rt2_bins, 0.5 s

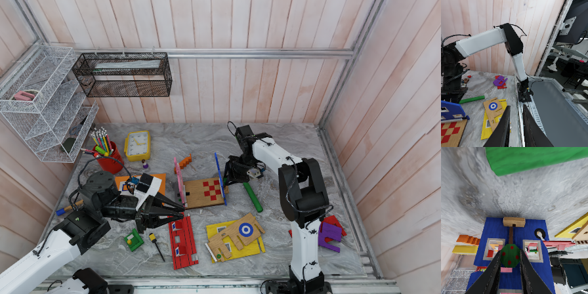R 370 -96 80, -4 49 -87, -99 -14 -4, 27. L 137 40 307, -9 -99 -7, -98 7 19, 21. Camera -124 -62 877, 64 -1 -77, -1 -100 0

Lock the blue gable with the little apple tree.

0 128 128 127 128 127 128 211 128 128 128 128 128 128 197
